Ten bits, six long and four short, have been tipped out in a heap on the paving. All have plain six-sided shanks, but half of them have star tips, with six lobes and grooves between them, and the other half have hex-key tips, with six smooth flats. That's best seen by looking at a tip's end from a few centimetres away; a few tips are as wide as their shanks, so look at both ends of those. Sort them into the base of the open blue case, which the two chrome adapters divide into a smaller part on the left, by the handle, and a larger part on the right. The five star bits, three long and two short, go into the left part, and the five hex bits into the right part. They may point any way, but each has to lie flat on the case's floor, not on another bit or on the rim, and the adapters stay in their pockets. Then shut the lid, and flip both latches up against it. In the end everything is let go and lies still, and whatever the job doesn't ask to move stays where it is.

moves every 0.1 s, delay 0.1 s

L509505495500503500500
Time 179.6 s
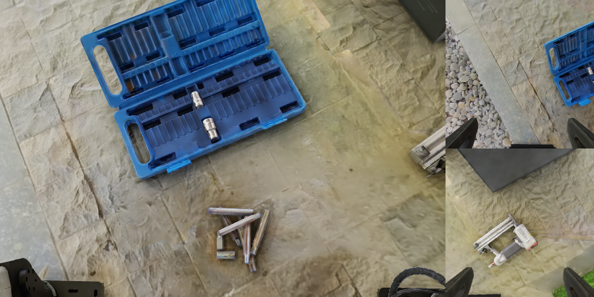C569 R620601319502588548600499496094 L410603320499588547600502499094

L518510490499506500500
L536519479498513500491
L549521470500518500491
L558524463501522501487
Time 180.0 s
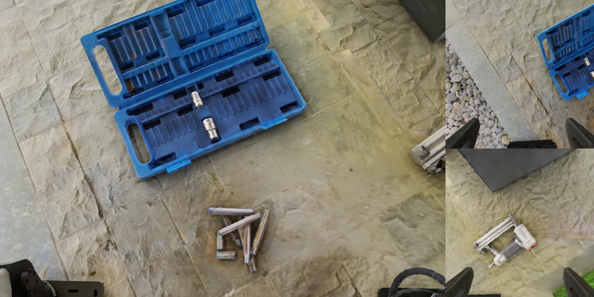C569 R620601319502588548600499496094 L417609317504591542599500489088

L560526463501522501492
L560528465500521501488
L558530467500520501492
L556530467500518501489
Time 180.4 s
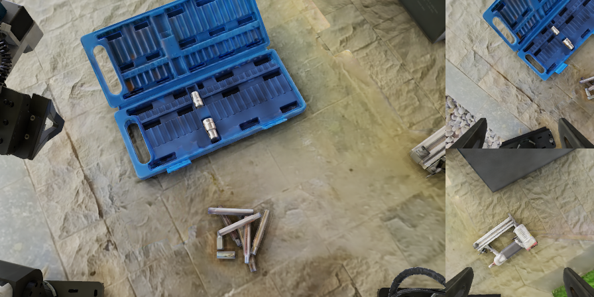C569 R620601319502588548600499496094 L439619303516592536591500459073

L555530468501517501492
L555529469501516500489
L556530471501515500492
L558530473501515500489
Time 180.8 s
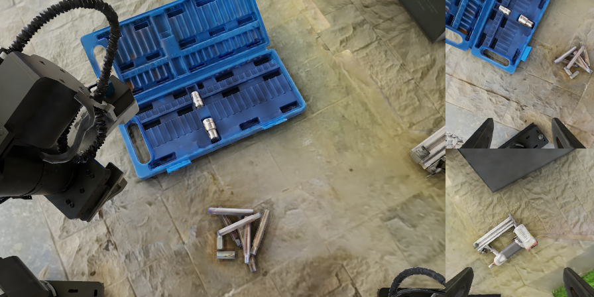C569 R620601319502588548600499496094 L459631289523594527575500434059

L560532473501515500492
L559532475501515500489
L558530475501515499493
L547522483502511499494
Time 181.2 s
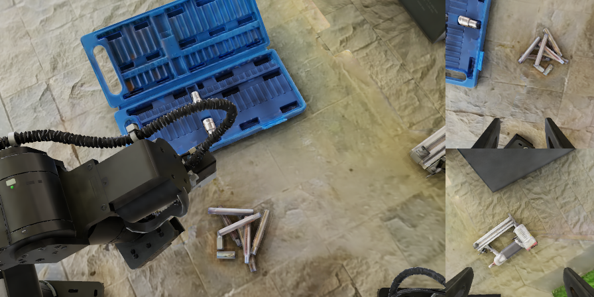C569 R620601319502588548600499496094 L477642276526595518558500418046

L537517488502509498500
L520508496503504498500
L510503500503501498500
L503501501
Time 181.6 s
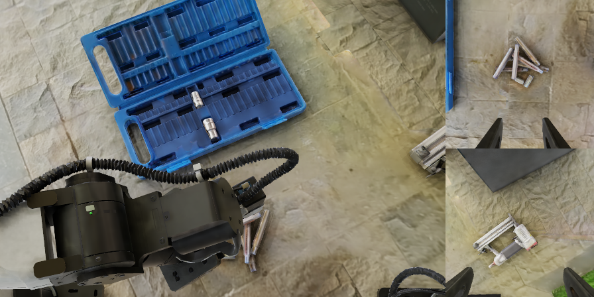C569 R620601319502588548600499496094 L488647272529594516549499413042

L500502501
L498502501
L498503500
L498502500
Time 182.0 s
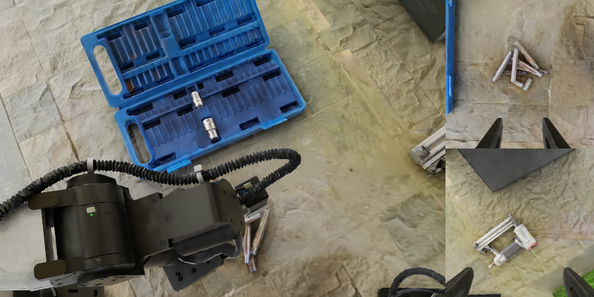C569 R620601319502588548600499496094 L489647272530594517549500413042

L498502500
hold
hold
hold
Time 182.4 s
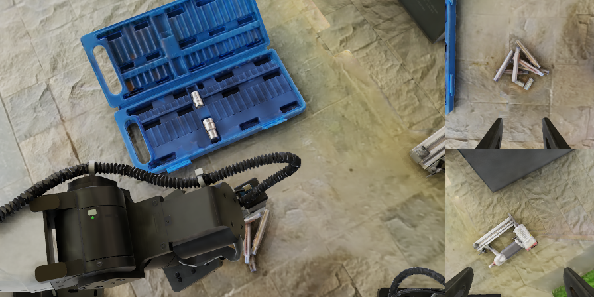C569 R620601319502588548600499496094 L488647272529594518549501413042

hold
L504506504498502503494
L509511509496503506494
L519522517493507511487
L530524524491510513489
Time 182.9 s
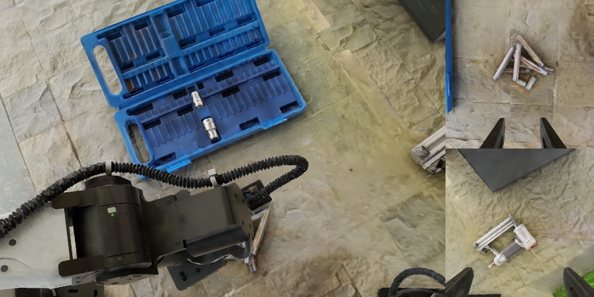C569 R620601319502588548600499496094 L489653274520597516548504413032

L530526522491511510490
L523529515491511507495
L512525505493508503500
L510519502495506500500
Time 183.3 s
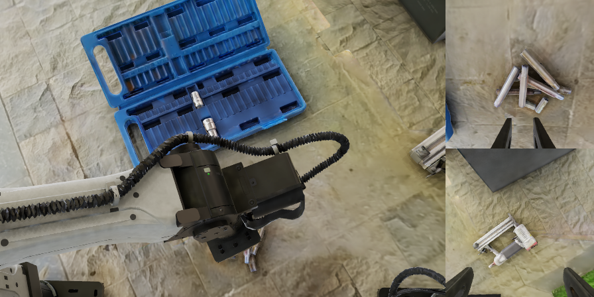C569 R620601319502588548600499496094 L496664280508599510542505410023

L509508501497504497500
L506503500497503497500
L503502499496502498500
L500502498496502499500
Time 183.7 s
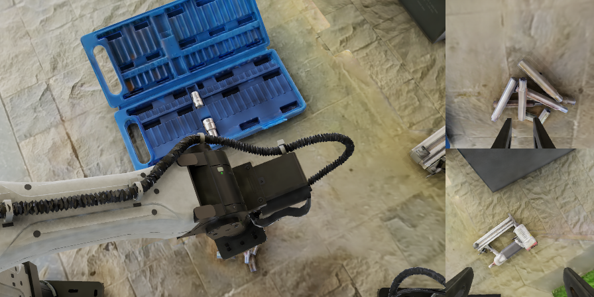C569 R620601319502588548600499496094 L498666281509599509540505409022

L499502497496502500500
L498502497496502500500
L498502498496501501500
L497502498497501501500
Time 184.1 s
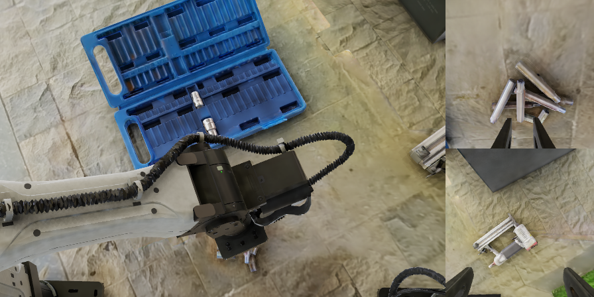C569 R620601319502588548600499496094 L499666281511599508539503408022

L498502498
hold
hold
hold
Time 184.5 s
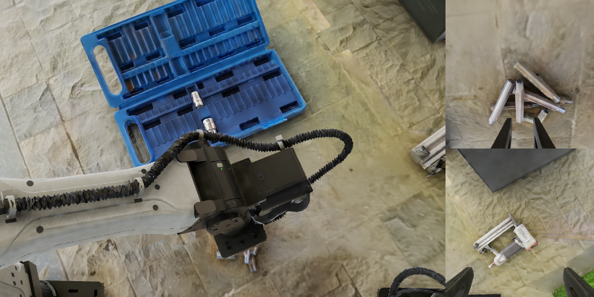C569 R620601319502588548600499496094 L499667280511599506538501408022

hold
L498504502502500495500
L498508504505501489500
L499511504505501489500
L508504507506501488500
